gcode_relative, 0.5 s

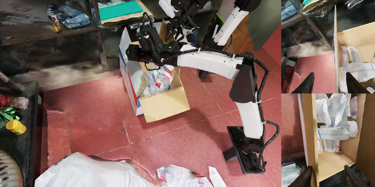R 309 -194 359, 39 20 -90, 84 32 44, 55. L 500 -96 360, 47 -71 -53, -88 -31 -36, 55. Camera 502 495 858, -5 -58 -81, -100 2 5

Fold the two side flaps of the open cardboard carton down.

T1 G91 G1 X-0.7 Y0.4 Z-2.1 A0.1 B0.0 C-0.2 S56.1
T2 G91 G1 X-1.2 Y0.4 Z-0.5 A0.0 B-0.1 C0.0 S56.2
